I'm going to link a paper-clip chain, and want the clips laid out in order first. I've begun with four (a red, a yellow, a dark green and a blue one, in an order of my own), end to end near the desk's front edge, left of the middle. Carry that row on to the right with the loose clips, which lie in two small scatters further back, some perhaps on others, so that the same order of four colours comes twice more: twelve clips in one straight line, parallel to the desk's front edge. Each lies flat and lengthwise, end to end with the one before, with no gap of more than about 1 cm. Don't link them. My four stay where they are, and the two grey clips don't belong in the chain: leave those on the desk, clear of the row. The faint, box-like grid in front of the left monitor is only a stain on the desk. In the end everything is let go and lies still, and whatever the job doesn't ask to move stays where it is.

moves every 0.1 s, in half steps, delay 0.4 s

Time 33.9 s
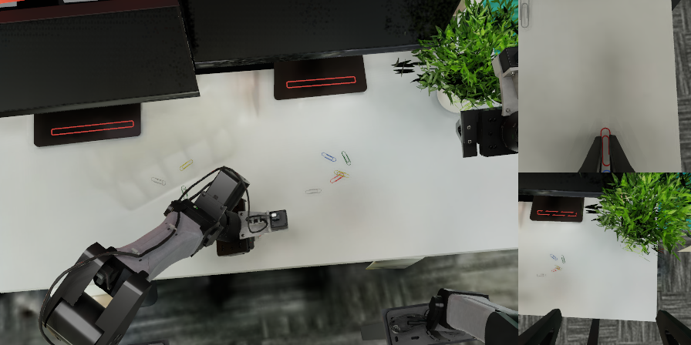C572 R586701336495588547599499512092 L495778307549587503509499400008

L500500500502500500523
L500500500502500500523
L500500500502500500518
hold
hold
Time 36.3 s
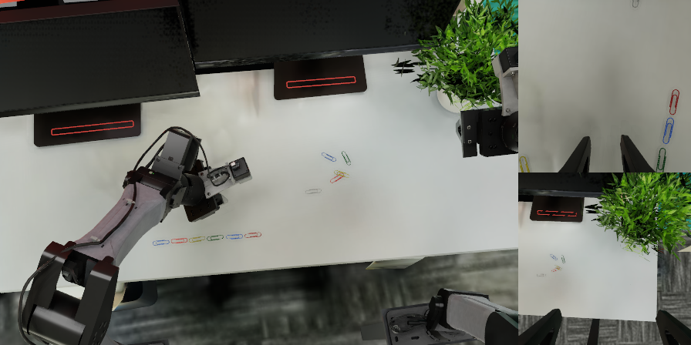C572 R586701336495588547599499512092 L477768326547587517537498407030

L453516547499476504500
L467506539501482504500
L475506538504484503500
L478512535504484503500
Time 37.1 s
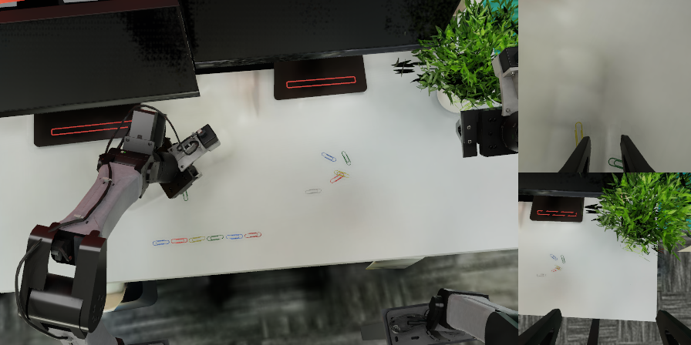C572 R586701336495588547599499512092 L464770339543587524556496417030

L478512531505486505500
L479512529505486505500
L481510525505488505500
L484506524506488503500
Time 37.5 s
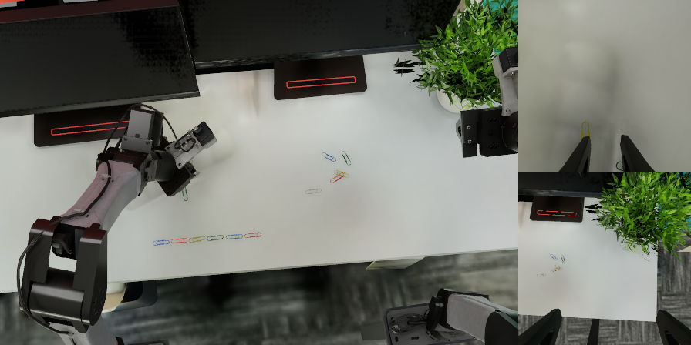C572 R586701336495588547599499512092 L463772341542587526559496419030

L488502522506490503500
L489502518504490503500
L487504516504492503500
L487504516504492503500
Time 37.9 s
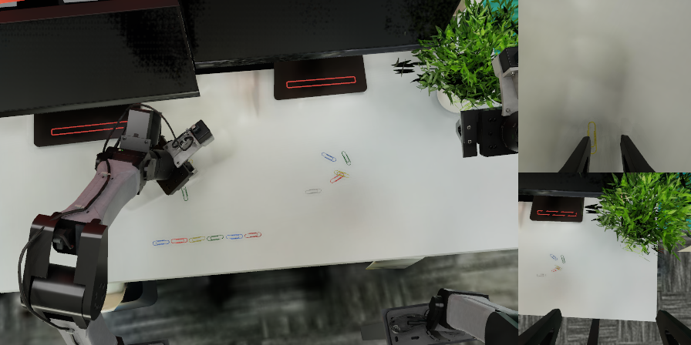C572 R586701336495588547599499512092 L461774342541587527560496420030

L489502514504492503500
L494500511504494503500
L497500508
hold
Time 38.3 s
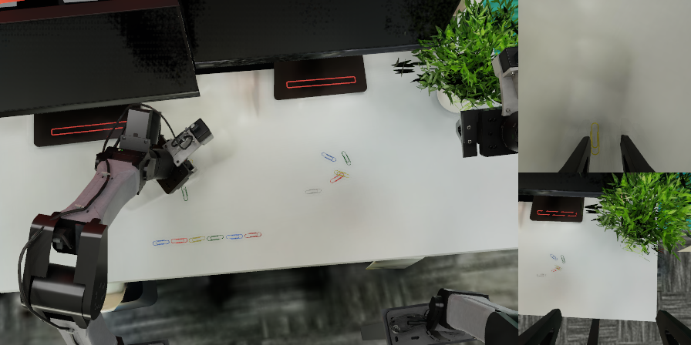C572 R586701336495588547599499512092 L461774343541587528562497421030

hold
hold
hold
hold
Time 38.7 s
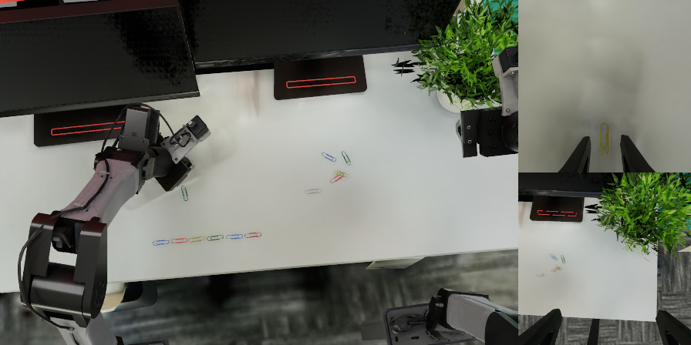C572 R586701336495588547599499512092 L460774345539587531564499423030

L501502496
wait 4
L497510493
L493518491
L493524491
L493530491
L495528493
L497524493
L497516495
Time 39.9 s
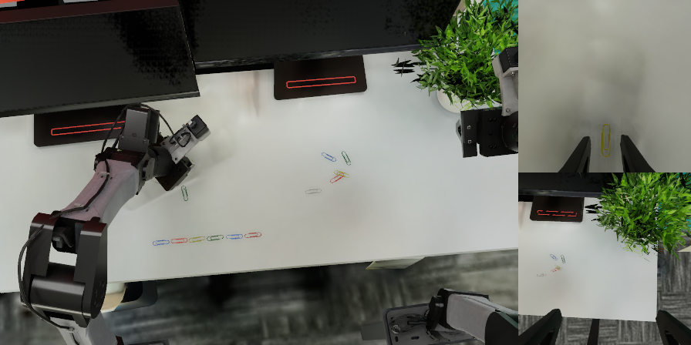C572 R586701336495588547599499512092 L459775345538587532564499423030

L497510495
L497510491
L497510491
L495510491
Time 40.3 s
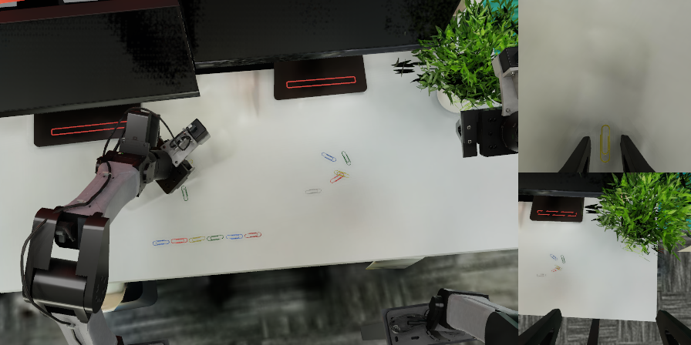C572 R586701336495588547599499512092 L459778345538587531564499424030

L496510489
L496510489
L498510489
L498510487494502501500
L498510487494502501500
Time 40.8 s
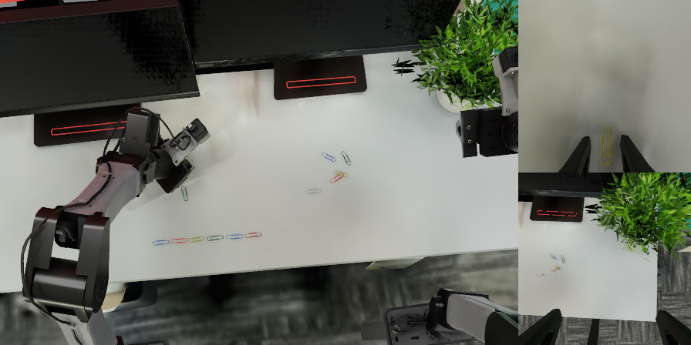C572 R586701336495588547599499512092 L459778345538586532564500424030

L498510487494502501471
L498510487494500501471
L500510488494500501488
L502508488494500501493
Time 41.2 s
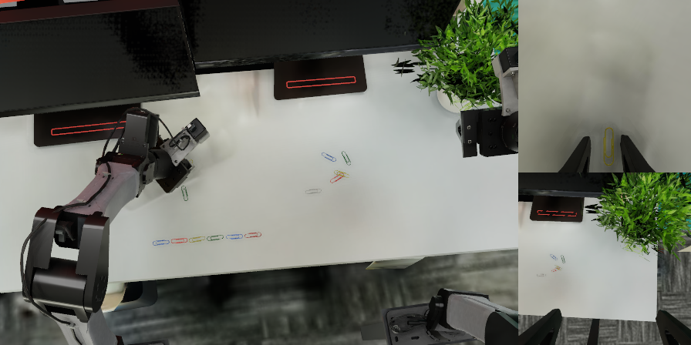C572 R586701336495588547599499512092 L459778345539586533564500423030

L503500494494500501493
L504492501494500501493
L502476498
L503462494
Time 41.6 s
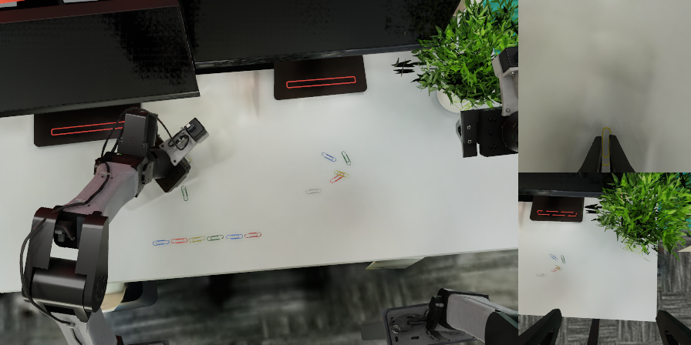C572 R586701336495588547599499512092 L459778346539586533564501423008

L503464496
L504464501
L503464505
L503464507
L505466509
L505466517510500500493
